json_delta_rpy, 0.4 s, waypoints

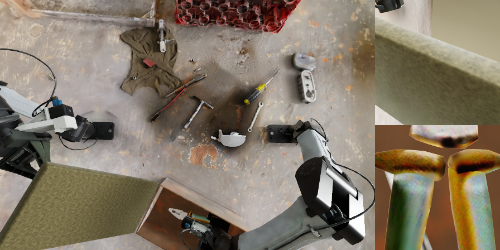R -338 -64 28, -5 25 -97, 92 -36 -14, 61. L -130 265 376, -72 -69 -6, -4 -4 100, 0. Camera -82 -3 715, 16 2 -99, 2 -100 -2

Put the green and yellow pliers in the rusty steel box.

{"right": {"position": {"x": -0.6, "y": 8.8, "z": -1.1}, "rotation": {"roll": 1.7, "pitch": 0.8, "yaw": -0.9}, "grip": 0.82}, "left": {"position": {"x": -0.4, "y": 0.3, "z": -0.7}, "rotation": {"roll": 0.1, "pitch": -0.2, "yaw": 0.4}}}
